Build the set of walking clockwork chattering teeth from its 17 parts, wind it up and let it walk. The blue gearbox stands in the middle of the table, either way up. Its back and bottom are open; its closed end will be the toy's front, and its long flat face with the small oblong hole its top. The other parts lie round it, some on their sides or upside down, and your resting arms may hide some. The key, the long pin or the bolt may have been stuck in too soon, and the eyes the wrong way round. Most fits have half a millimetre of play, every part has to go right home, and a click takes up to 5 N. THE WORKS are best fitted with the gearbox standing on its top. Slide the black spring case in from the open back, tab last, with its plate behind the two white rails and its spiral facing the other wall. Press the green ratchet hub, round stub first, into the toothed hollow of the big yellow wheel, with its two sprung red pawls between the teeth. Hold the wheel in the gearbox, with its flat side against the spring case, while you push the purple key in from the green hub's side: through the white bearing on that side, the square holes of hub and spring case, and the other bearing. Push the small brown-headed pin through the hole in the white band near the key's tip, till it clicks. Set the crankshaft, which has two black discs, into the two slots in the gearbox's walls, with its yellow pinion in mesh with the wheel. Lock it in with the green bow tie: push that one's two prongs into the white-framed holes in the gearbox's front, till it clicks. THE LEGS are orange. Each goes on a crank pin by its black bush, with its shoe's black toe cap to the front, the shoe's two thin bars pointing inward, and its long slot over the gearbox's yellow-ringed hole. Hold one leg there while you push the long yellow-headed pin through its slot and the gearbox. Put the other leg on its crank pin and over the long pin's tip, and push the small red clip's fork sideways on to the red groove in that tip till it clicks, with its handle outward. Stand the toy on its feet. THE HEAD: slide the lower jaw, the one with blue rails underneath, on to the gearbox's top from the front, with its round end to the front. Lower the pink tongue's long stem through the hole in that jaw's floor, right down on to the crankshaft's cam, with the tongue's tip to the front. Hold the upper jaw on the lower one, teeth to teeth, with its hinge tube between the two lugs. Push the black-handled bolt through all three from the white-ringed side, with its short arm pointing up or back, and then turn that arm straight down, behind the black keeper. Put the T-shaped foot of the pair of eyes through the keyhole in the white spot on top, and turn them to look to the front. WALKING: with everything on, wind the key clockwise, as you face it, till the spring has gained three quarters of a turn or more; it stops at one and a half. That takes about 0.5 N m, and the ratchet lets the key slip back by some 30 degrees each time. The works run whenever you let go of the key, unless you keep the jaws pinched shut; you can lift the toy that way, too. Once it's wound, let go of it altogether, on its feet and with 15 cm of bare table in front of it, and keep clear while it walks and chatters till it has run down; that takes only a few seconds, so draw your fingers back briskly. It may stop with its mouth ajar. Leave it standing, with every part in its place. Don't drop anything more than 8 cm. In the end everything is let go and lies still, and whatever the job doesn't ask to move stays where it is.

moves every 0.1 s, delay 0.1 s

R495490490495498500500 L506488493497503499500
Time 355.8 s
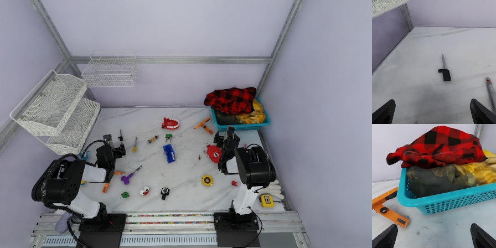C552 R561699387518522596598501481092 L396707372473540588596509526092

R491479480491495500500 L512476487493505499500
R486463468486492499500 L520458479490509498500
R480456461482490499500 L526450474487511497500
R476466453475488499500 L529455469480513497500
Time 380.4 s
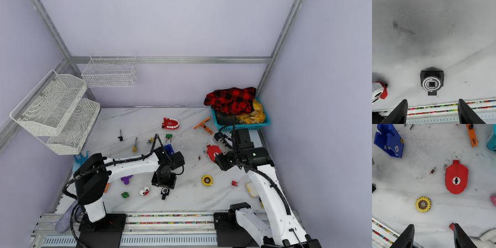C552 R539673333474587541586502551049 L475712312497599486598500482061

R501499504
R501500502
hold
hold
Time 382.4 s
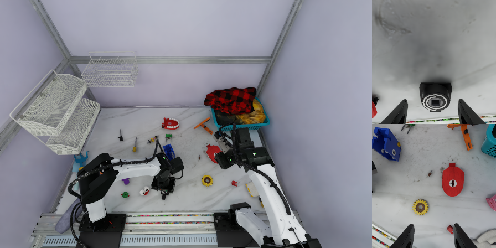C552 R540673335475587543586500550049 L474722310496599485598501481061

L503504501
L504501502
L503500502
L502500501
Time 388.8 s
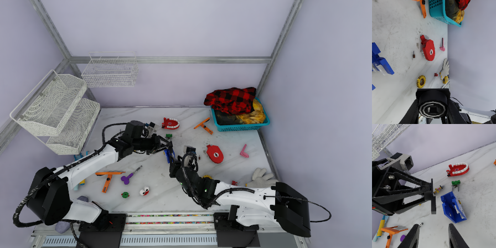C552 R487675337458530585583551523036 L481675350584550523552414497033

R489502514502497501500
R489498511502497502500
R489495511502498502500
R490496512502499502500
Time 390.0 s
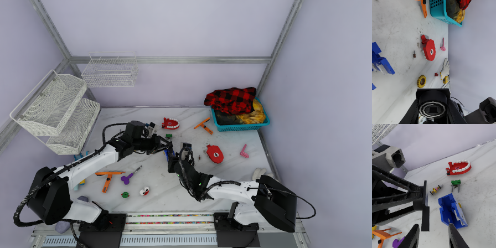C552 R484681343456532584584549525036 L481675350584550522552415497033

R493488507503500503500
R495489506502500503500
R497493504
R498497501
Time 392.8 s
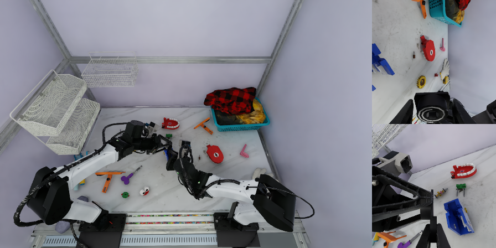C552 R482678345454529584582551527007 L481675351584550523552415496047

R501501501
hold
hold
hold
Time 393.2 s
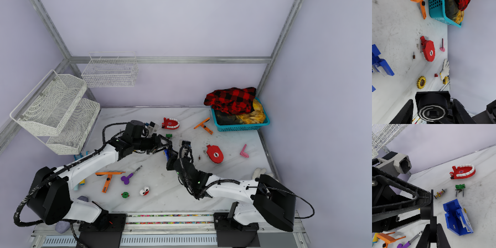C552 R482678345455529585582551526007 L481675351584550523552415496047

hold
hold
hold
hold
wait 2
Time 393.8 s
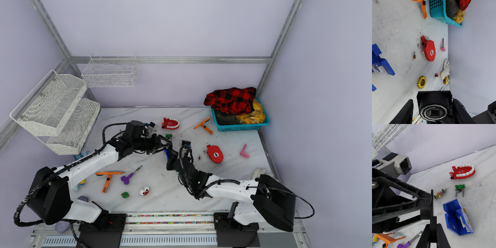C552 R482677345455529585582551526007 L481675351583550523552415496047

hold
R503508496500499495494 L491495497500500500528
R507514492500498489494 L483490494500500500528
R511528486500497483494 L479490494498499503515
R515540481500495477494 L480493495496500505500
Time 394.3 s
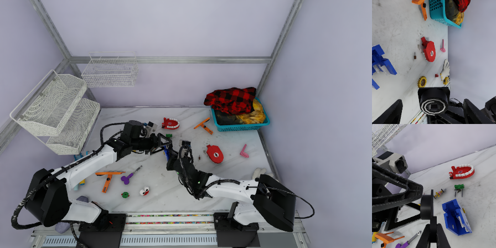C552 R483679345456530585584548526007 L478673351583550525552415496075

R514535483501496480494 L488499494495501505500
R514535485501496481494 L494504499494500508500
R513535486502496481494 L498506503493499510500
R513539486501496481494 L499508507493497512500
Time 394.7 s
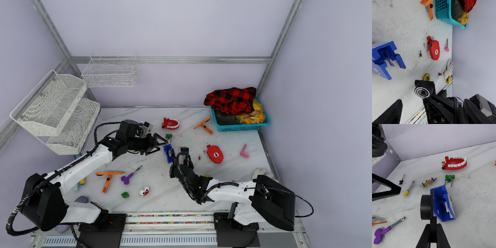C552 R486689340459538583590532530007 L474673350580555524557418499075

R513544486501496480494 L500515509492496515500
R512544487502496482494 L500522507490496517500
R512543487502496483494 L500522507489496518500
R511543488503496484494 L498523509489495520500
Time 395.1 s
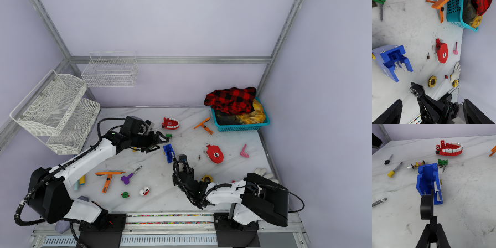C552 R490703336464547580593514534007 L475676353572565524566425505075

R510541489503497486494 L497525510488494522500
R507528493503498491494 L497522506490495518500
R504513496503499495494 L496525505488494520500
R501499500503500500494 L494527505487493522500
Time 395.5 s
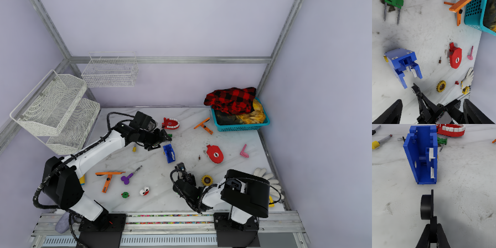C552 R493716332468552579593500537007 L476681357559578522577438512075

R501498500 L496528509486492525500
R503500499 L495531508485491526500
R504501498 L492533505483490528500
R504502498 L489531503483490527500
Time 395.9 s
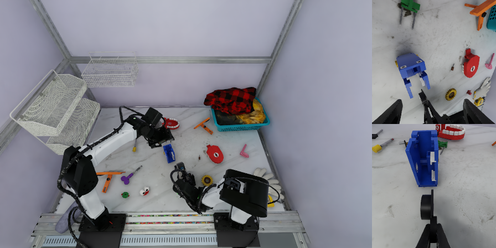C552 R492715333467550580593501537007 L478687362541589518587455520075

R504502498 L487525498486491522500
R503502499 L485523494487492520500
R502501499 L486520492488492519500
L490518496489493518500
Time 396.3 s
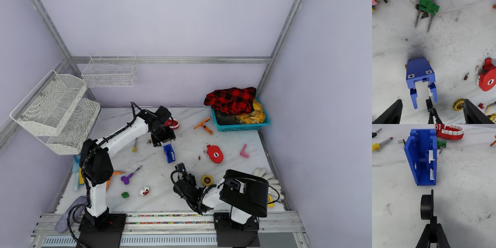C552 R493715332468550580593500537007 L477692365524596512592473529075

L491518495489494516500
L489519493489494516500
L488517492489494516500
L489516492489494516500
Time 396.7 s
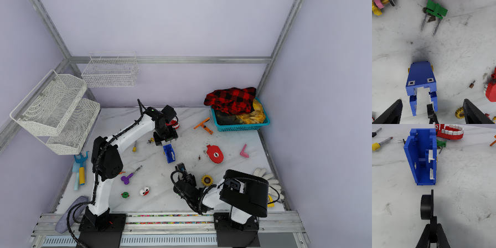C552 R493716332468550580593499537007 L478695368514599509593484533075

L489516491490495515500
L488514488491496512500
L487512486492497510500
L488509487493497508500
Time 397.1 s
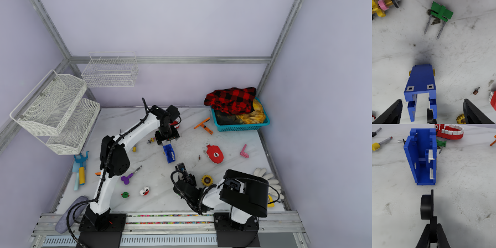C552 R493716332468550580593499537007 L478697369508600506593491535075

L490508489493497508500
L490508489493497507500
L491508490494497507500
L491509490494498506500
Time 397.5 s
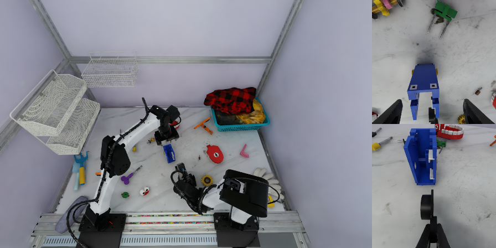C552 R493716332468550580593499537007 L477697368505600505593493536075

L494506492496499505500
L496503495497499503500
L498500498
hold
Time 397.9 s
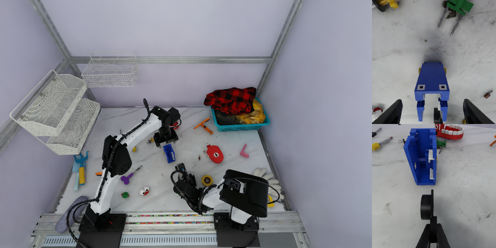C552 R493716332468550580593499537007 L475700366500600500593499538075

hold
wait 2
L501509500
L501518500500501499500
L501527499
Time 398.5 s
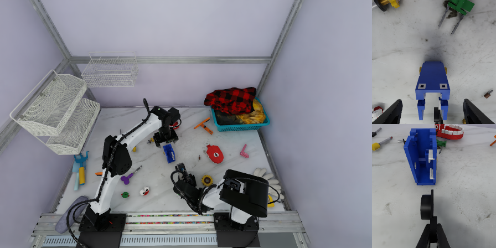C552 R493716332468550580593499537007 L475700366500600500592500538075

L502528500
L504517503502501497500
L505511505503501497500
L504510504503501497500
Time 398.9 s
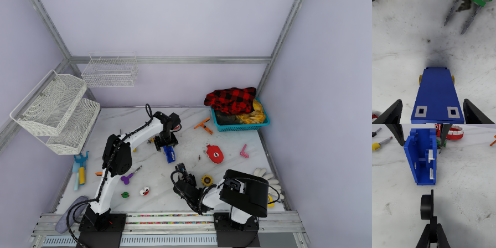C552 R493716332468550580593499537007 L475709365498600498592502538075

L503512502502501498500
L502512501
L502509502
L502510501
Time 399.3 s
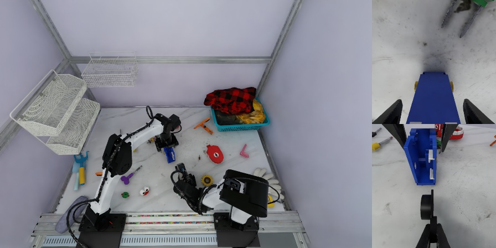C552 R493716332468550580593499537007 L475712365499600499592501538075

L501511500
L501511500
L501508500
L500506500
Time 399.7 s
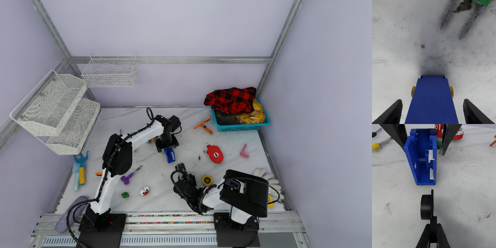C552 R493715332468550580593499537007 L475714366500600500592500538075

L500504499
L499504498
L499504498
L499504498
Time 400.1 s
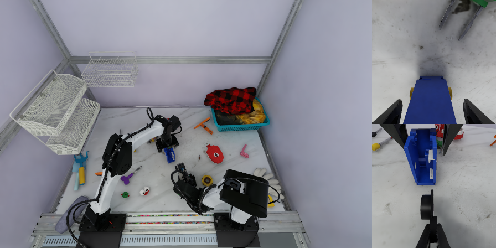C552 R493715332468550580593499537007 L476715366500600500592500538075

L500502499
hold
hold
hold
